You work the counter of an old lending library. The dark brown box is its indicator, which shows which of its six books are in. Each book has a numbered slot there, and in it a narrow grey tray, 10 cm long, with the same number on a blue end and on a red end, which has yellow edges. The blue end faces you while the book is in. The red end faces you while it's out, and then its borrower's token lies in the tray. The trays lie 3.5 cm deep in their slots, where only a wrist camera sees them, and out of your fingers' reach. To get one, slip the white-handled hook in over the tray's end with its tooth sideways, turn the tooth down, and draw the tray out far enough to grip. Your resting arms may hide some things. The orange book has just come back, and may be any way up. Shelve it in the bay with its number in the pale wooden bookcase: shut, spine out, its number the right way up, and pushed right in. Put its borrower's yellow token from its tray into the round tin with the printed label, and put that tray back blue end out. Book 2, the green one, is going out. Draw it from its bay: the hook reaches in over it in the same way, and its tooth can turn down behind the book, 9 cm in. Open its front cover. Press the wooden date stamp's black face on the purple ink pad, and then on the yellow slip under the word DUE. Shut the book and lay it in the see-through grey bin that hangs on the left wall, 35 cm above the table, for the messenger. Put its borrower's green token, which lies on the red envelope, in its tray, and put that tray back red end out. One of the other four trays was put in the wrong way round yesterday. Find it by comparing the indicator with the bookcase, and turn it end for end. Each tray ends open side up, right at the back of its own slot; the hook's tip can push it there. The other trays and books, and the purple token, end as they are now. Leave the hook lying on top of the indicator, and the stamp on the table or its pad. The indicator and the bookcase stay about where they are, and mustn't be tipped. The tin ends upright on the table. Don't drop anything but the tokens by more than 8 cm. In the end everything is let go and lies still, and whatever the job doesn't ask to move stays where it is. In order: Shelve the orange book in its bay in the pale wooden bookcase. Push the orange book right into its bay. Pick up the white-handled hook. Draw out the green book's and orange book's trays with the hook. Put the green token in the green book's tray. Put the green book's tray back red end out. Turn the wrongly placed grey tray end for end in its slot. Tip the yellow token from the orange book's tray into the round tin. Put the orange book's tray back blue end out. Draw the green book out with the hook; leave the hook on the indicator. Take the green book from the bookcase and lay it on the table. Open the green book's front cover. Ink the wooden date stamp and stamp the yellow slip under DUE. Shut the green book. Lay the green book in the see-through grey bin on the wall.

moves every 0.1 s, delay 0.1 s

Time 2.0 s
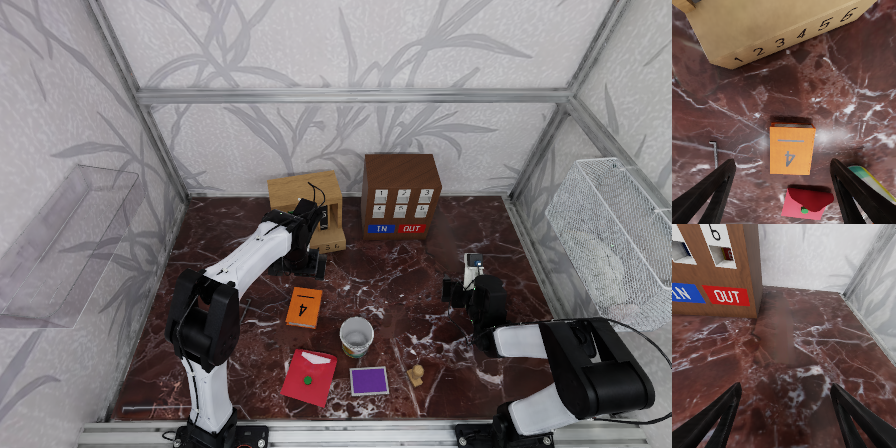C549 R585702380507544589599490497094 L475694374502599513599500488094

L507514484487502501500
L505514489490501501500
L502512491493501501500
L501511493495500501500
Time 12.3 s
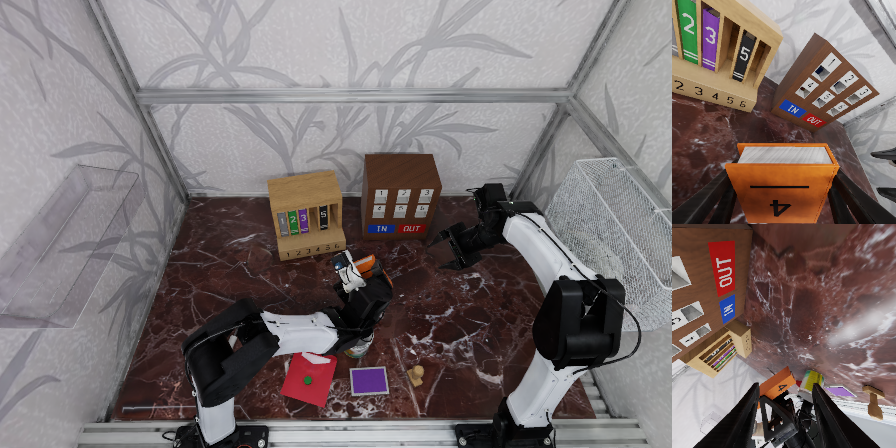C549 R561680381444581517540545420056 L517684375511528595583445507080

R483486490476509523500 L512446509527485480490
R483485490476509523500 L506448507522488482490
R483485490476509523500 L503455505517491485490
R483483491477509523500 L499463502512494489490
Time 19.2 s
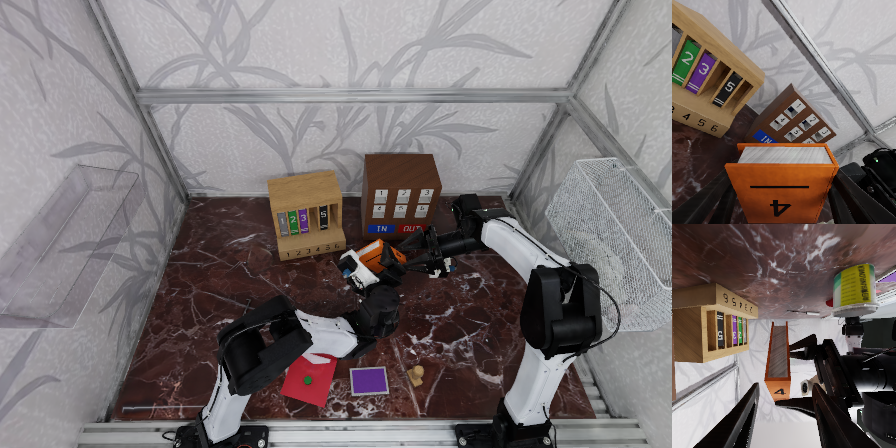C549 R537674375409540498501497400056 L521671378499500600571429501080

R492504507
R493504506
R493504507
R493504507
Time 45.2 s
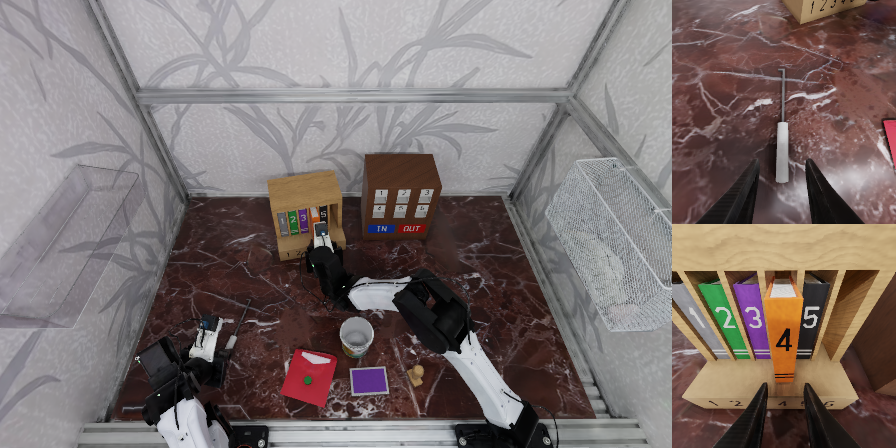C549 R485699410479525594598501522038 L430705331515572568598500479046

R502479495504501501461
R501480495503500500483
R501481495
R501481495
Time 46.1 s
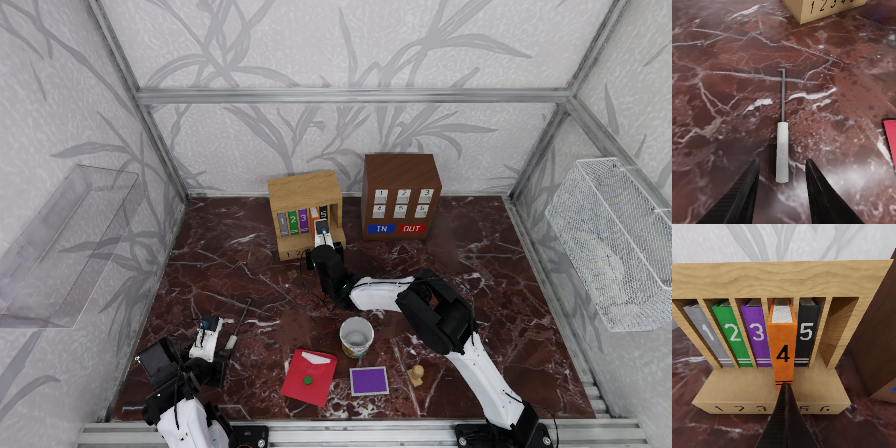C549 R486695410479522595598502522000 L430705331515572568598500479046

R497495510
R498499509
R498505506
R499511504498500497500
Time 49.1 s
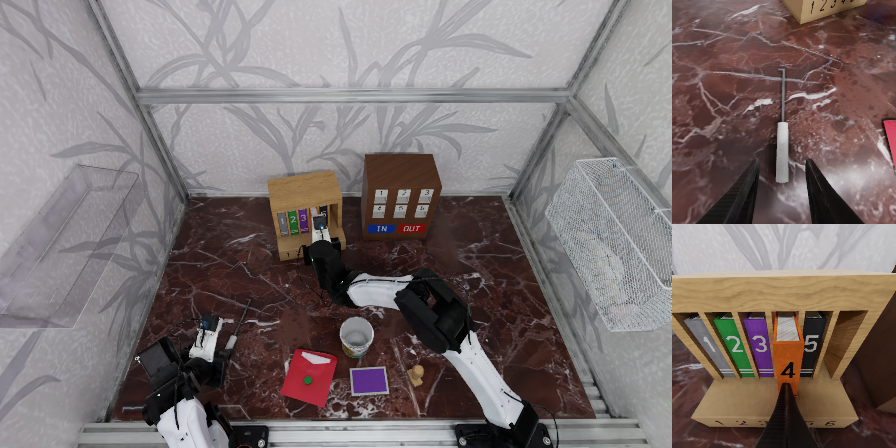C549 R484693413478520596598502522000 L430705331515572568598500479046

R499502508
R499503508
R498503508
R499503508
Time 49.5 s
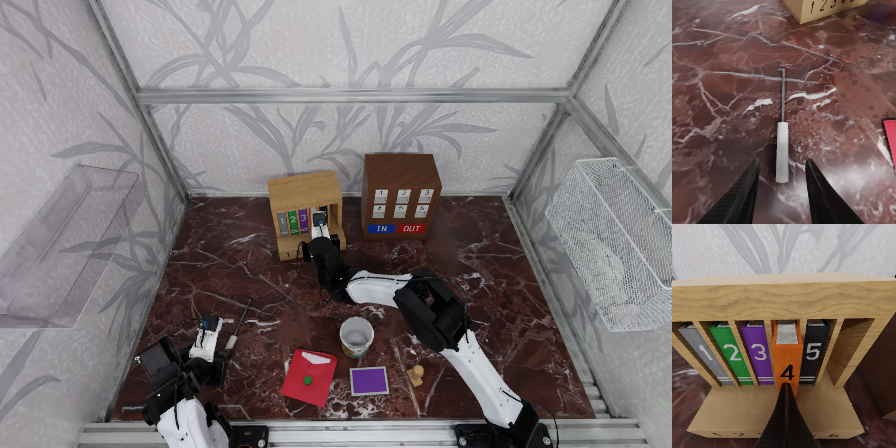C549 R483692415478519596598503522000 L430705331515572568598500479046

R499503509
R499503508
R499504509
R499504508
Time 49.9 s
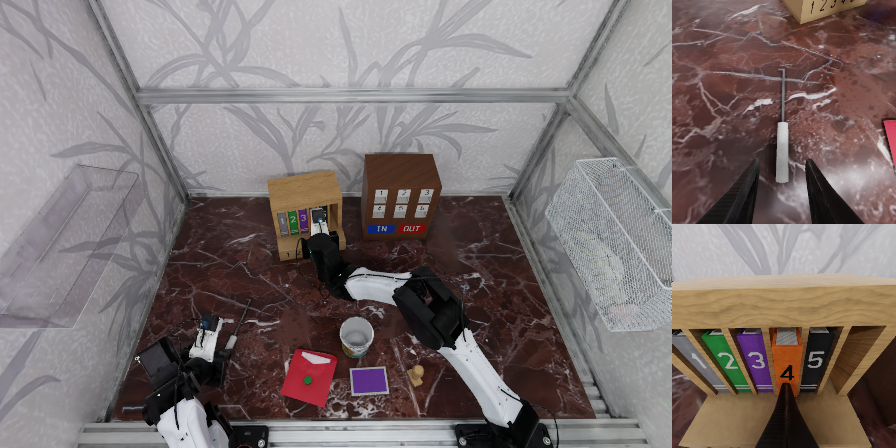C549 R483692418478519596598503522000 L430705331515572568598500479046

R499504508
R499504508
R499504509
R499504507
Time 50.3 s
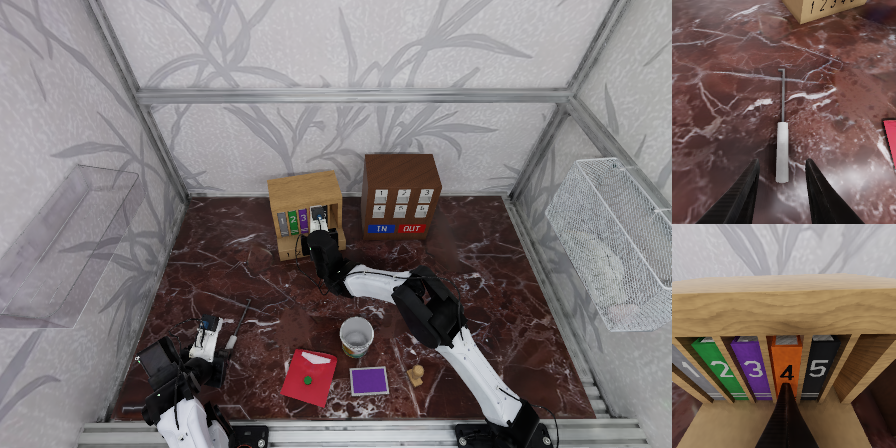C549 R482692421478519596598503522000 L430705331515572568598500479046

R499504506
R500500500500500500500
hold
hold
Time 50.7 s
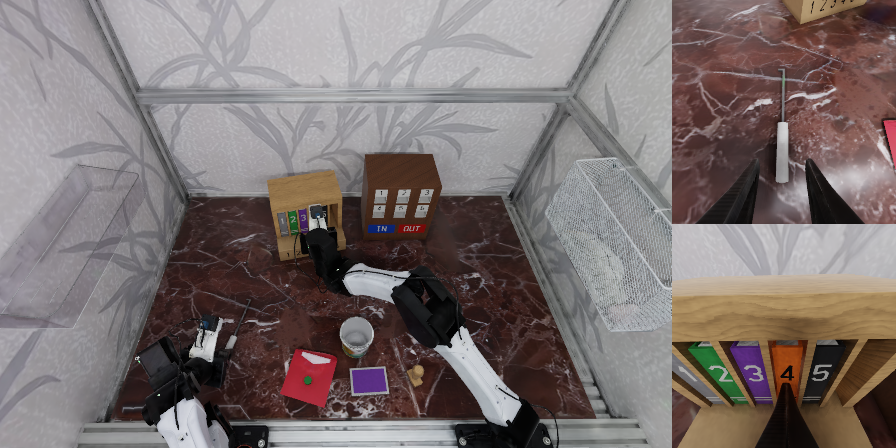C549 R482692421479520596598502521000 L430705331515572568598500479046

hold
R502501494 L500503502
R504502488 L501506503
R507503477499500499500 L501511506
R507495471 L501513508
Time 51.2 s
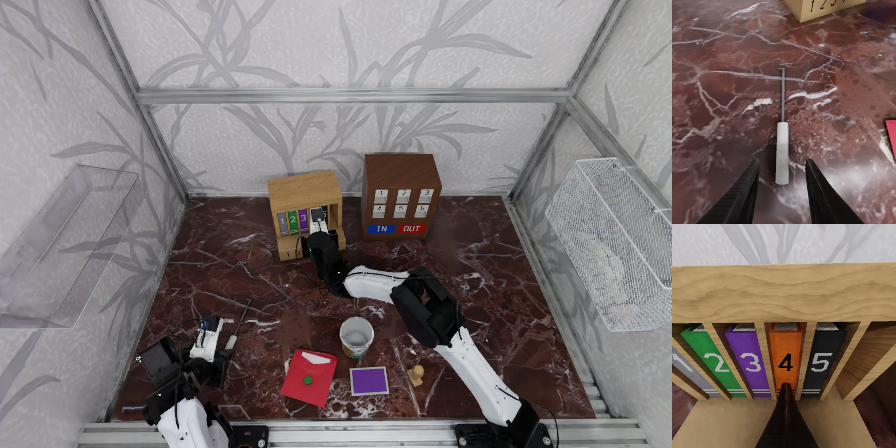C549 R483697419479522595598501522000 L430706331515572567598500478046

R506479471502500502500 L499512509
R500468477504500504500 L497506508
R499470480504500505500 L496505510
R501473483504501505500 L497506510502499501500
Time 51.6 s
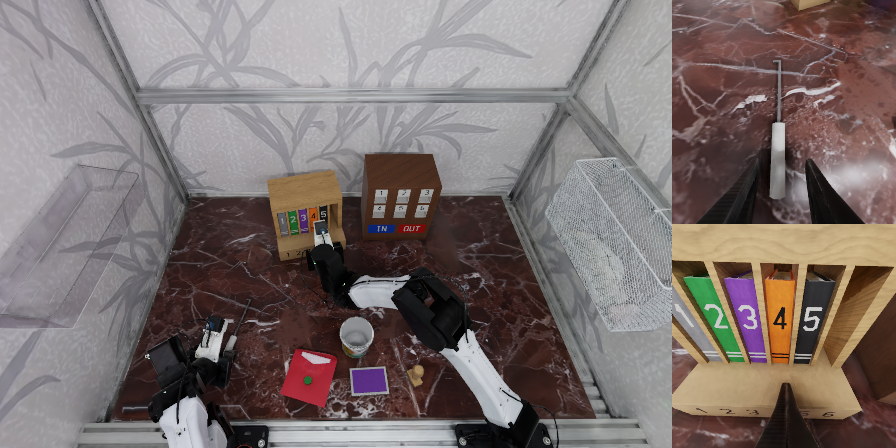C549 R485700411478525594597498523000 L431711333516573567597499478046

R503476484503502504500 L498509510
R502475486504502504500 L498507509
R500473488504502505500 L497503509502499502500
R500473491504502505500 L497502509503499502500
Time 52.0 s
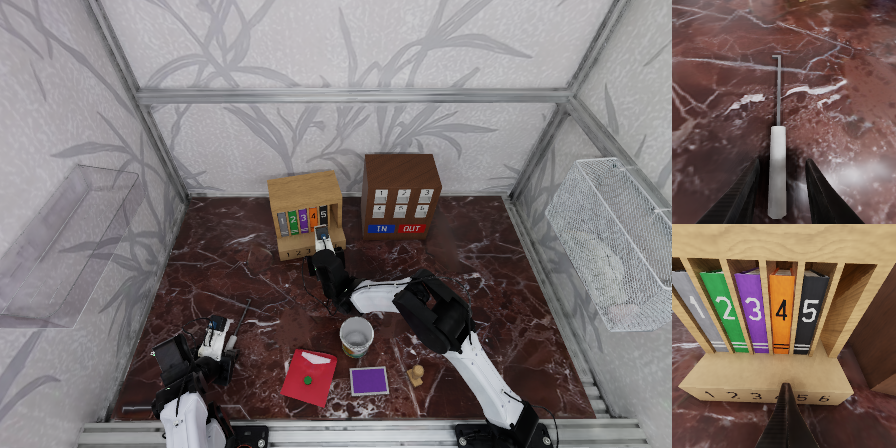C549 R487701408478525594597498523000 L431714334517574566597498477046

R499473494504502505500 L497503508
R499474495503501505500 L498506507
R499475495503501504500 L498503506
R499475495503501504500 L498500506
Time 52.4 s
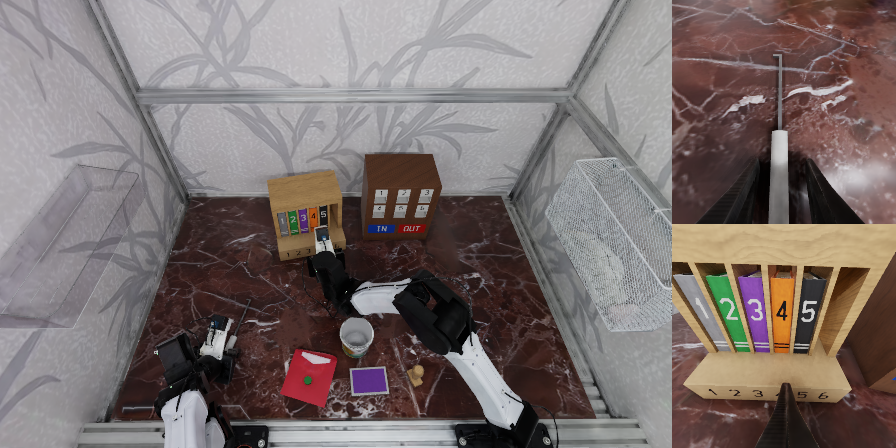C549 R487701407478525594597498523000 L431716335517573566597499477046

R499475495503501504500 L498499505
R499475495503501504500 L498499503
R499475495503501504500 L499499502
R499475495503501504500 L499499502
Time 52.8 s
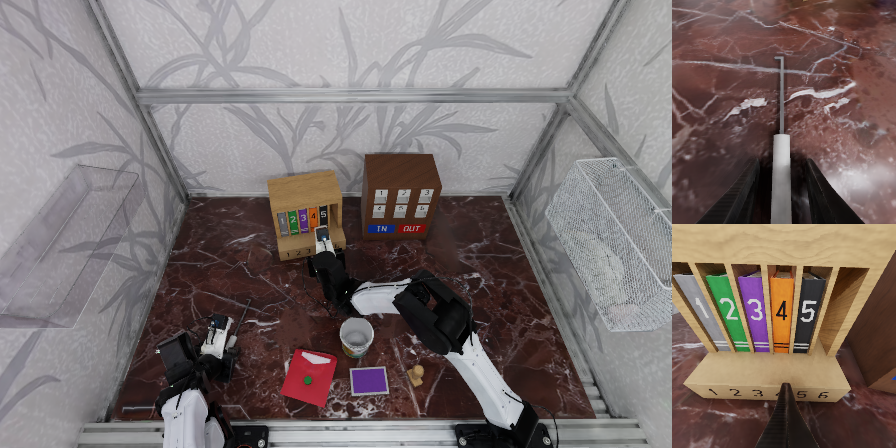C549 R487701407478525594597498523000 L431716336516573567597499477046

R499475495503501504500 L499499502
R498477496503501504500 L499499502
R499483497502501503500
R499488497
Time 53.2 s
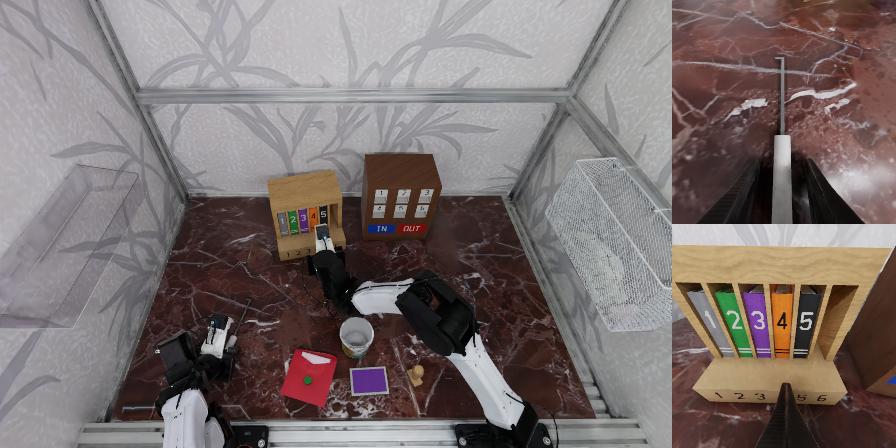C549 R487697407478523595597499523000 L431716336516573567597500478046

R500489497
R500489497
R499489497
R500489497
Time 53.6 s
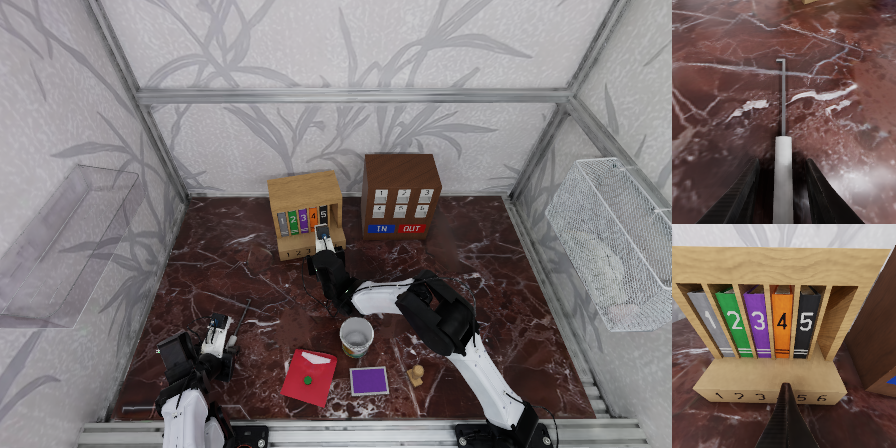C549 R487697407478523595597499523000 L431716337515572567598500478046

R500489497
R500488497
R500489497
R499489497
R500489497
R499489497
R500489497
R499488497
R500488497
R500489497
R499489497
R500489497
R500489497
R499489497
R499488497 L500500500499500500460
R499489497 L500500500499500500460
R500489497 L500500500500500500475
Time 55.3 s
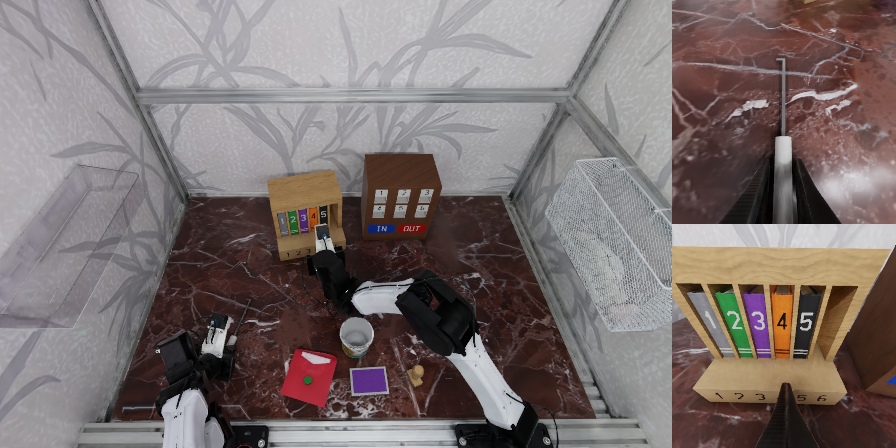C549 R487697407478523595597499523000 L431716337515573567597500478015

R500489497 L499500500500500500486
R500489497 L499500500500500500485
R499489497 L500500500500500500485
R507487493 L500494499
R514486490500500502500 L500489499
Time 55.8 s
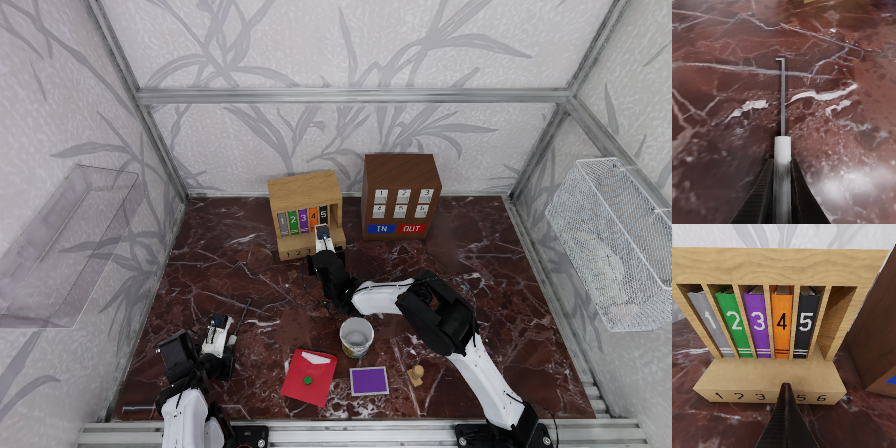C549 R487697406478523595597499523000 L431716337515572567597500478016

R526485485499500502500 L500481499
R533481483499499502500 L500475499
R533480482499498503500 L499470501
R535480484499498503500 L499475501
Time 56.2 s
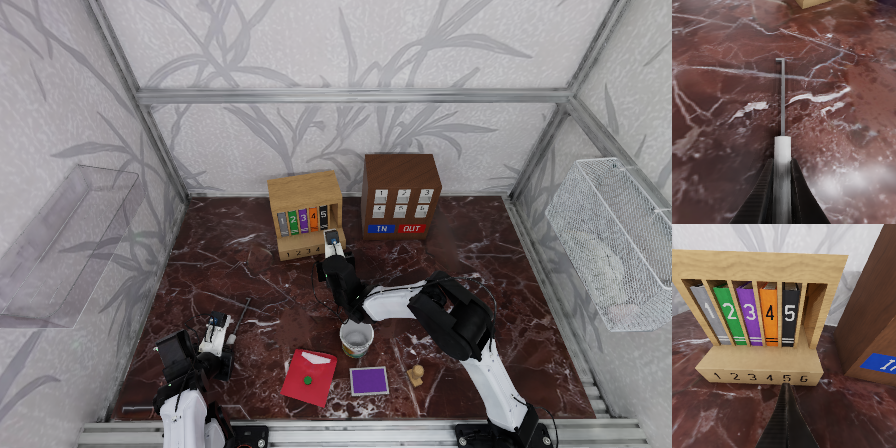C549 R495696400478526594597498523000 L431712336515573567598500478016

R536482485498498503500 L500481499
R537485483498497502500 L501485498
R525488488498497502500 L500487499
R525489487498497502500 L503487504501499500490
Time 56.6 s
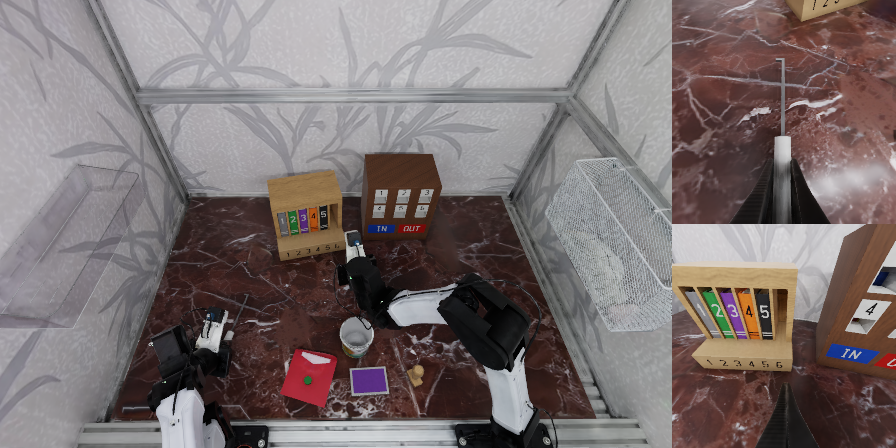C549 R509690394477528593597499524000 L431708336516574566598499478016

R527491485498497501500 L507486508501498501490
R535493481497497500500 L509484512502496501490
R527492487498497500500 L503484512503495501490
R526491487498497500500 L506480519504490501490
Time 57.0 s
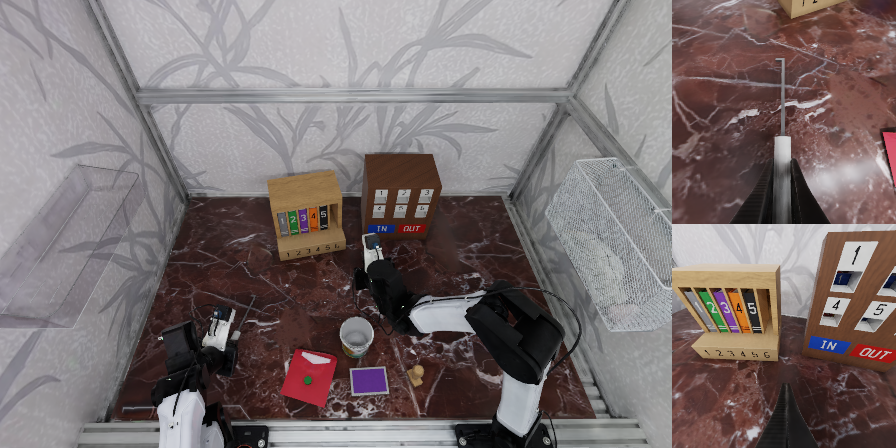C549 R519687389476530592597501525000 L436707337518575564597498475016

R527495484496496499500 L512476526505488501490
R535498479495496497500 L520471532507487502490
R527498485496497497500 L508474529507485501490
R526499484496496497540 L506473531507481500490
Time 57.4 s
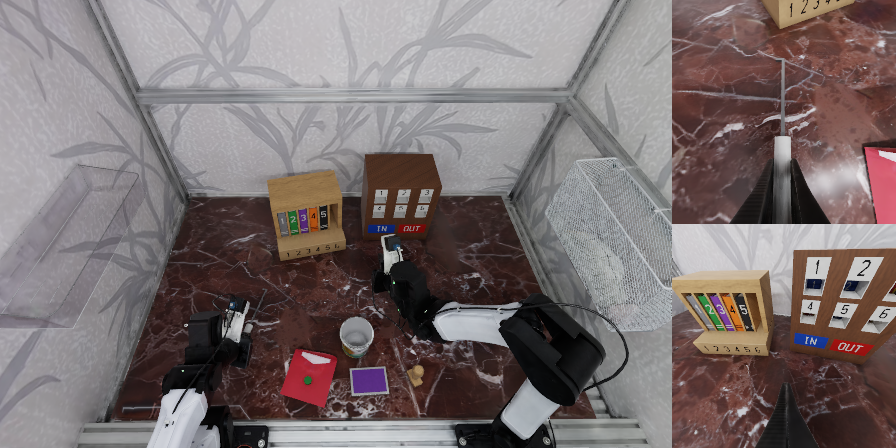C549 R528684385475531592597502526000 L444705341516576563597499476016

R528502482495495496540 L510471534508480500490
R536504478493495495536 L520467538509482500490
R528502484494496496511 L514469534509484500490
R525502483494496496506 L511468534510481499490
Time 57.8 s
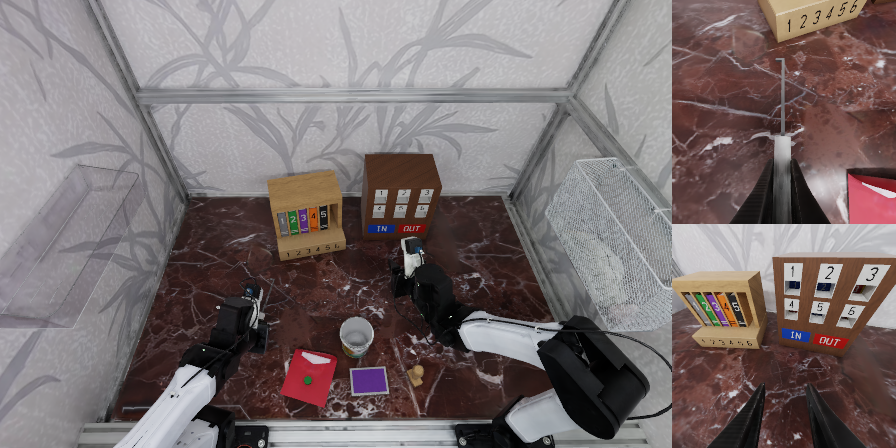C549 R541680380474532591596502526049 L452702348508577564599501486016

R526506480493495496500 L514468535510481499490
R534508476492495495500 L523467537509482499490
R527507481493495496500 L517471531509485499490
R525507481493494496500 L515471531509484499490
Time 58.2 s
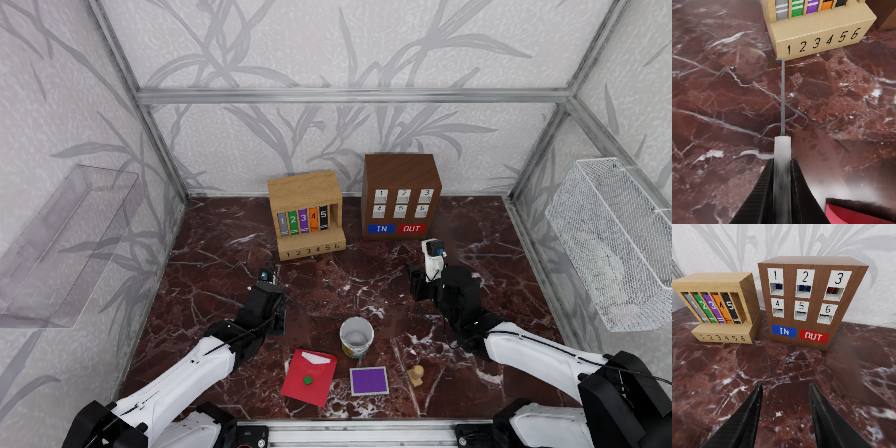C549 R550677375474534590596502527049 L459697355501575566600503496016

R526510478491494495500 L516472530508484499490
R532510475491494495500 L524472533507484500490
R525509479492494496500 L517477525506487500490
R522511478491493496500 L513478524505486501490
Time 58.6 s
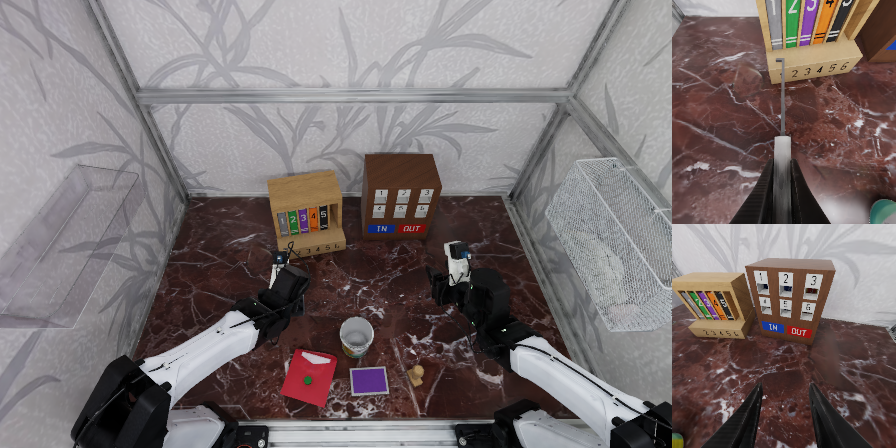C549 R561674371474535590596501528049 L468692364495572569600502506016

R521515477489492496500 L510480523504486501490
R523513476490493496500 L513480525504487502490
R518512480491493497500 L510483520504490502490
R509513483491492498500 L503486517503491502490
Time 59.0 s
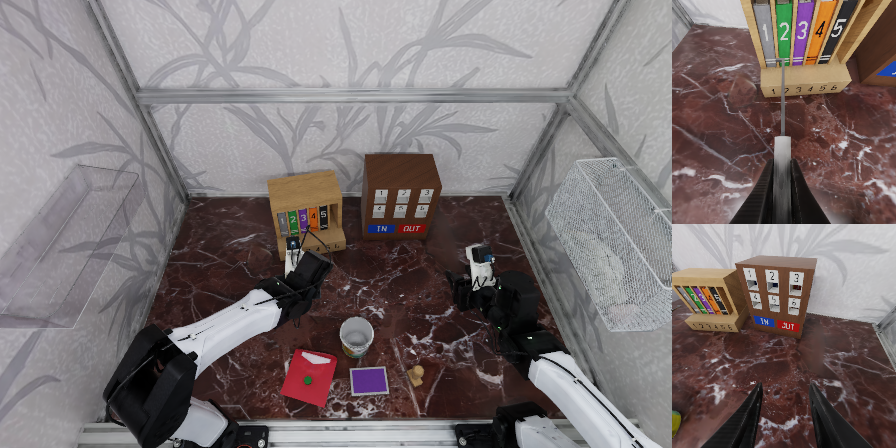C549 R572673365474539588596499528049 L476687372488570570599500516016

R504513486492492499500 L499488517503493502490
R502509488494493499500 L498488518503494501490
R501504490496494499500 L497489517503495501490
R501503492496495499500 L497489515503495501490
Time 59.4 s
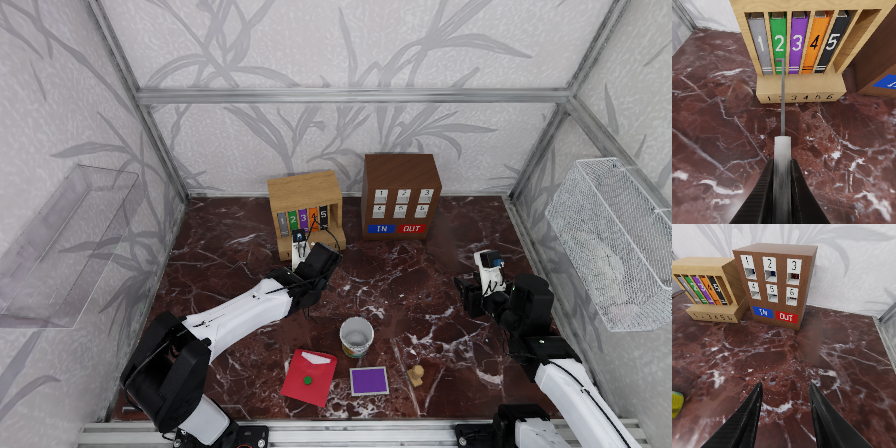C549 R575675362471543586595500532049 L478686375487570570598500518016

R499503494497496500500 L495490515503495501490
R498502496497496500500 L493491515502496502490
R496500497498497500500 L492491515502496502490
R497499498498497500500 L493491514502497501490
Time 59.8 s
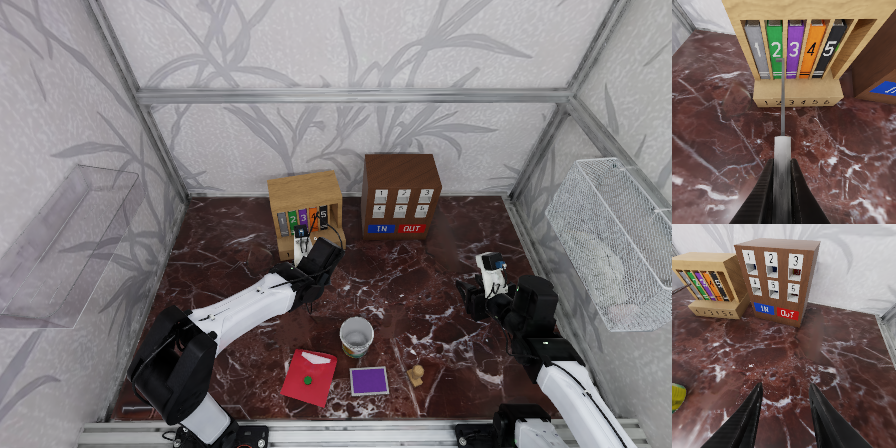C549 R576676361470545584594500533049 L478685378486569571598499520016

R497499498 L494492511502497501490
R498498499 L494492509502498501490
R498498499 L495492508502498501490
R498497499 L496492508502498501490
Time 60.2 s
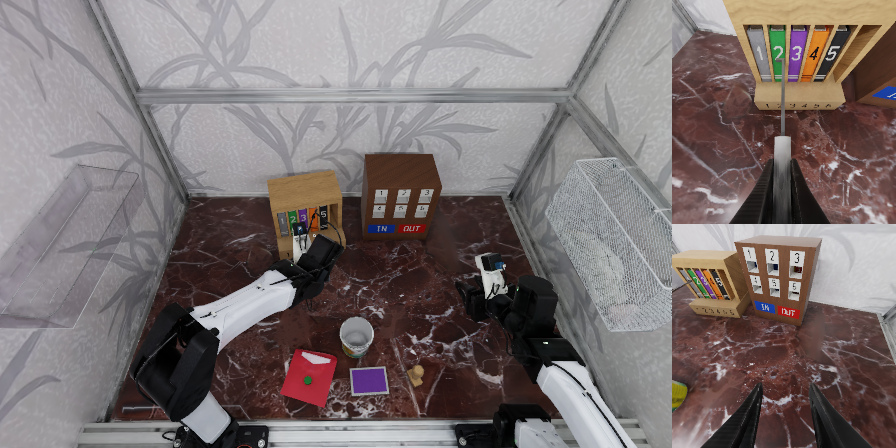C549 R576676361470545584594500534049 L478685379485569571598499521016

R498497499 L496492508502498501490
R498497500 L496492508502498501490
R498497500 L496492507
R498497500 L496492507
R498497500 L496493506
R498497500 L495495504
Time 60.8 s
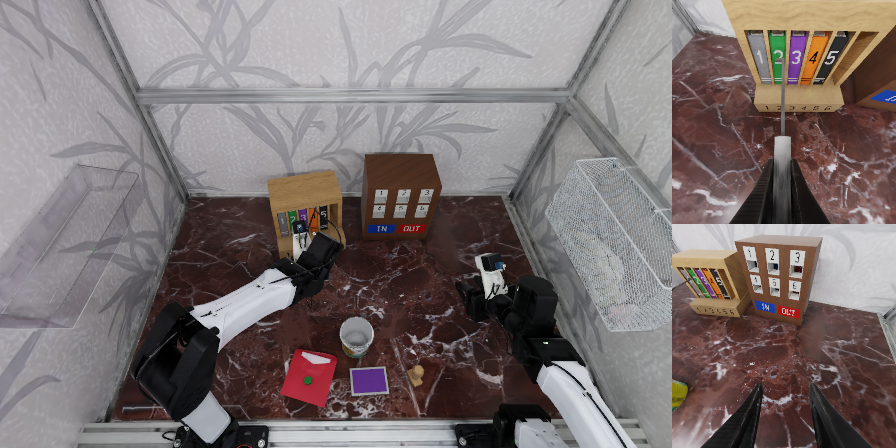C549 R576676361470546584594500534049 L478684380486569571598498521016

R498497500 L495496504
R498497500 L495496504
R498498500 L496496504
L496496504
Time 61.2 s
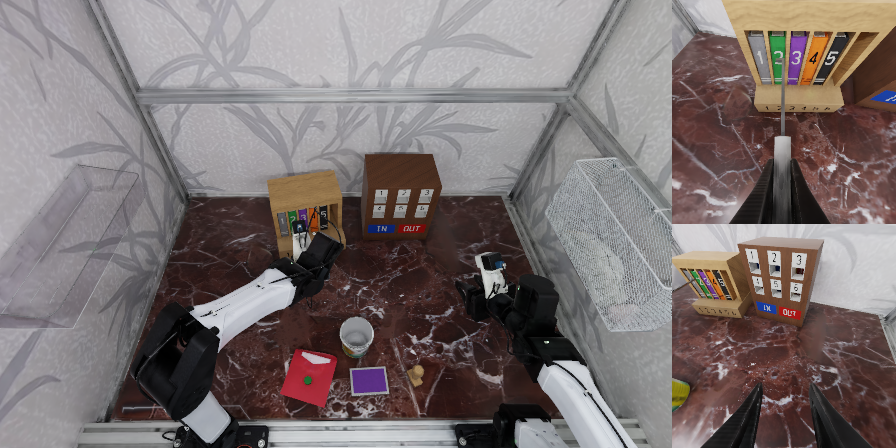C549 R575675361469545584594500535049 L478684380486569571598498522016

L496496504
L496496504
L496495504
L496496503
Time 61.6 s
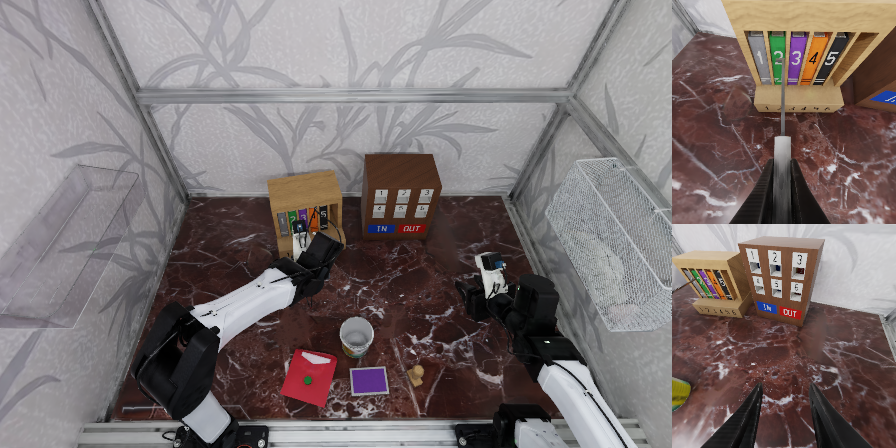C549 R575676361469546583594501535049 L478684381485569571598498522016

L496497502
L496498501
L496498501
L496498501
L496498501
L496498501
L497498501
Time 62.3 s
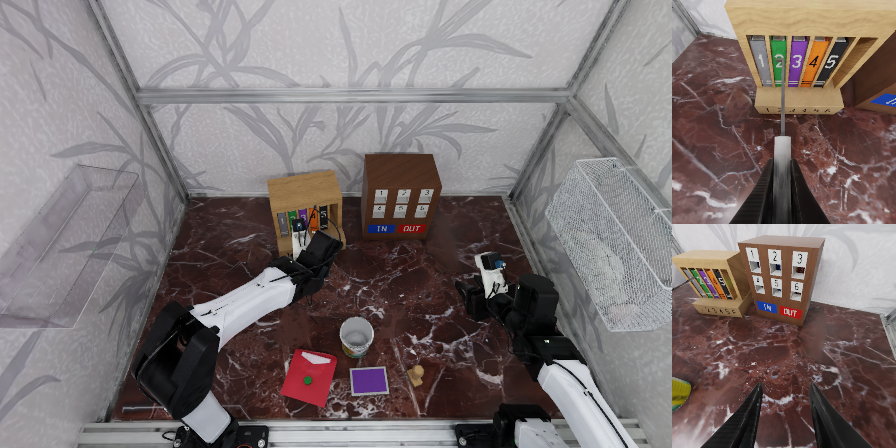C549 R575676361469546583594501535049 L477683381485568571597499522016

L498499500
hold
hold
hold
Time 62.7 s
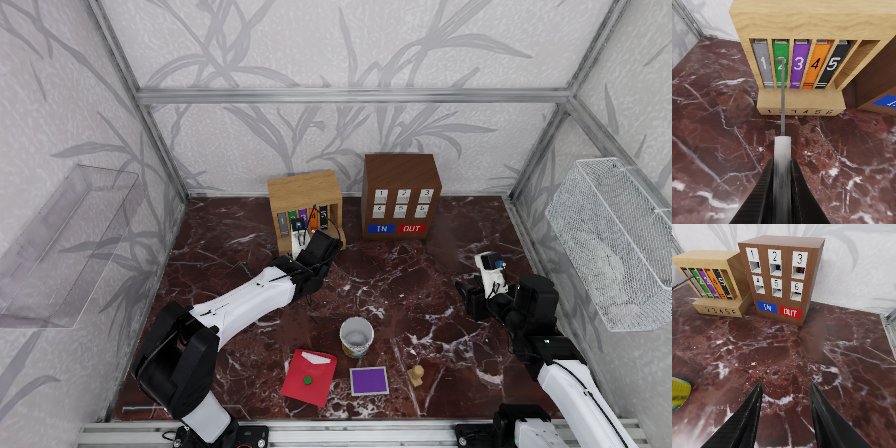C549 R575676361469546583594501535049 L477683381484568572597499523016

L499500502
L499500504
L499499508499501500490
L499499510
L500499509
L502501506
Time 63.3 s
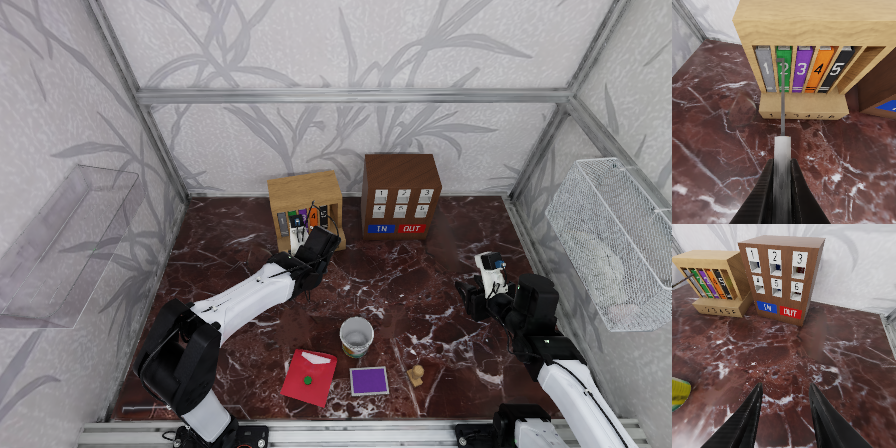C549 R575676361469546583594501535049 L475682384482568571597501524016

L504502503499503498490
L504501504499502498490
L504500504500502497490
L504498504500502497490
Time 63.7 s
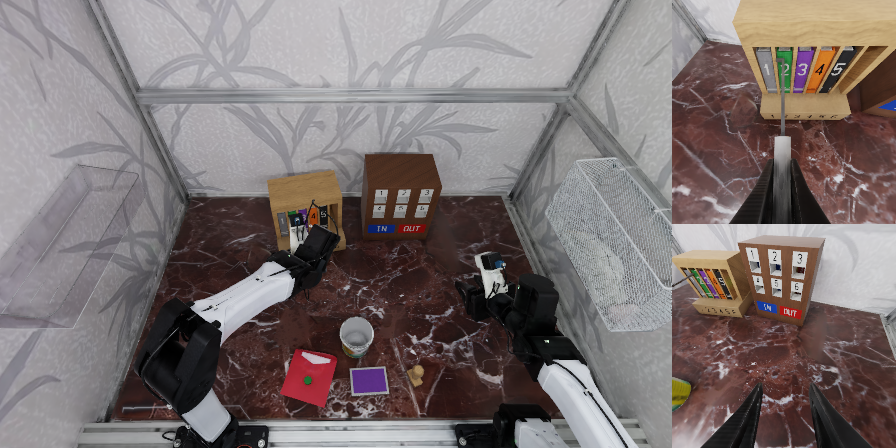C549 R575676361469546583594501535049 L475682384482568571597502523016

L504494504500502497490
L504490504500502497490
L504488504500502497490
L505488505501501497490
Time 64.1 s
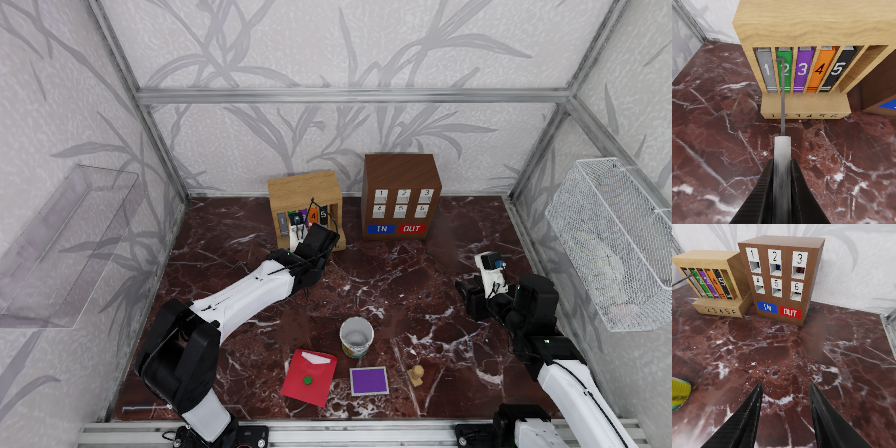C549 R575676361469546583594501535049 L475681384482569570597502522016

L504490505502501497490
L504496502
L503501499
L503501499
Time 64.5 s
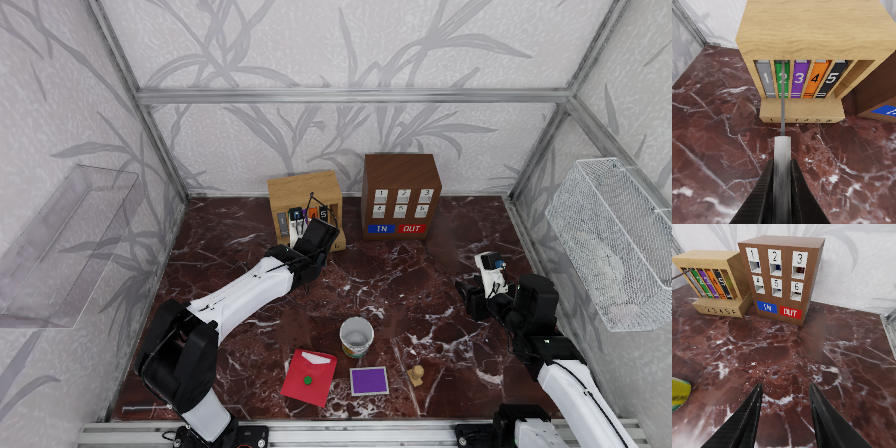C549 R575676361469546583594501535049 L475679385483568571597501522016

L503501499
L503501499
L503501499
L503501499
L502501499
L502500499
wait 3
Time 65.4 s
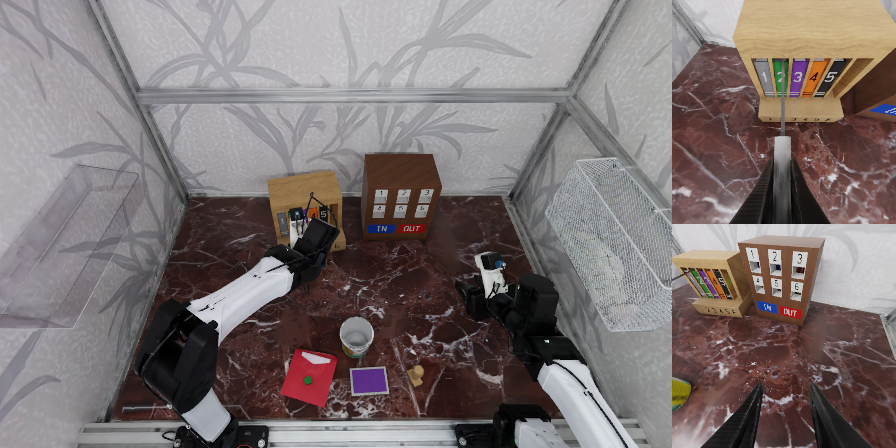C549 R575676361469546583594501535049 L476679385484569571598500522016

L500499502
L499498505
L499498508
L498497510
L500497512
L500497512
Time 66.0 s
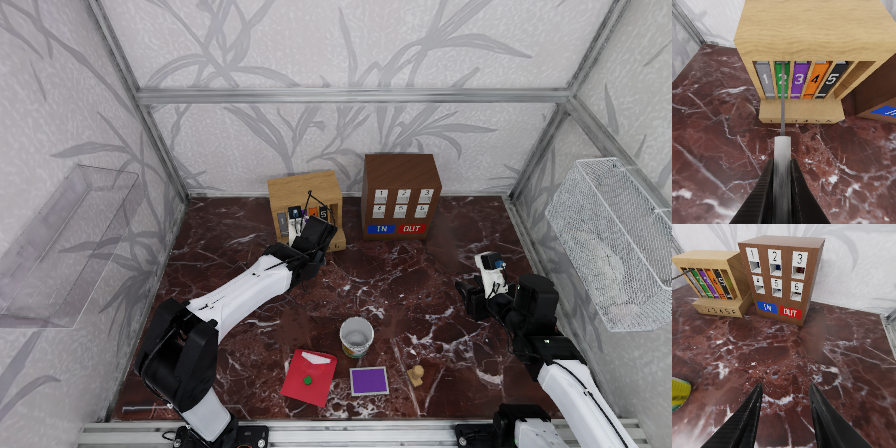C549 R575676361469546583594501535049 L475679387484569571598500522016

L501498512
L501498512
L500499512
L500499513
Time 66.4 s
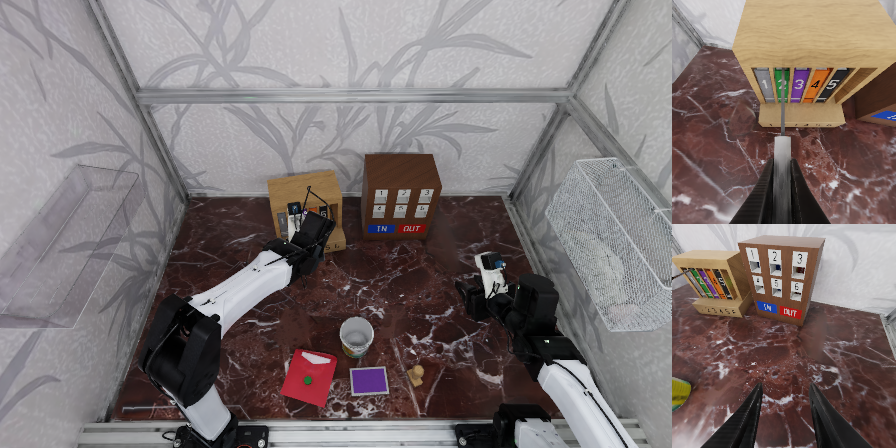C549 R575676361469546583594501535049 L474678390484569571598500522016

L500499513
L501498514
L501498513
L501498513
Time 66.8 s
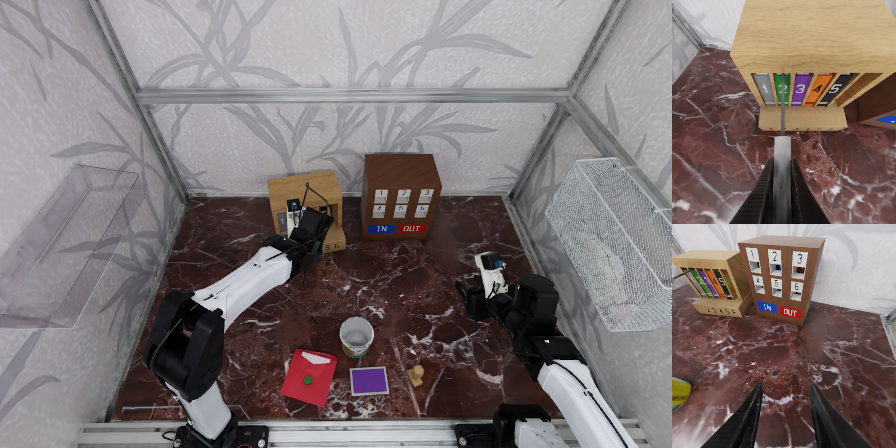C549 R575676361469546583594501535049 L474679392484569570598500522016

L501499513
L501499514
L500499514
L500498514
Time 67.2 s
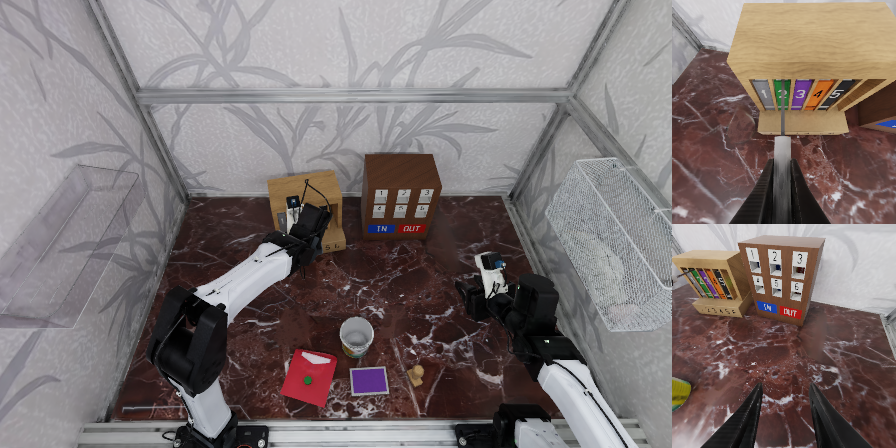C549 R575676361469546583594501535049 L473679395484569570598500522016

L500498514
L502498512
L502499512
L501499512
